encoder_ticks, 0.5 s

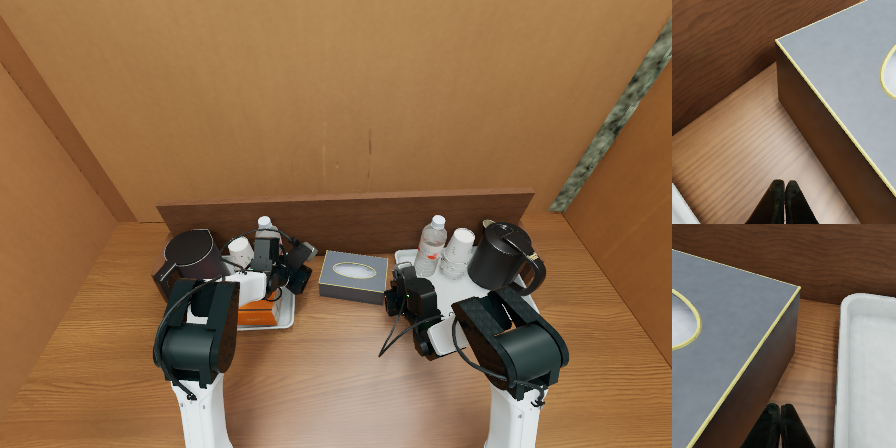R joints 18 115 39 49 3 1, 448 -125 52, 87 20 -44, 23 -97 1, 0. L joints -6 120 70 3 27 26, 495 115 57, 55 -53 -65, -69 -73 1, 0. Camera -43 31 820, 69 0 -73, -2 -100 -2
2248,3355,2491,2608,2085,2062,0,1974,3419,2846,2080,2360,2343,0

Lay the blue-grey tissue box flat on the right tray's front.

2239,3371,2503,2624,2069,2059,0,1964,3444,2868,2094,2376,2343,0
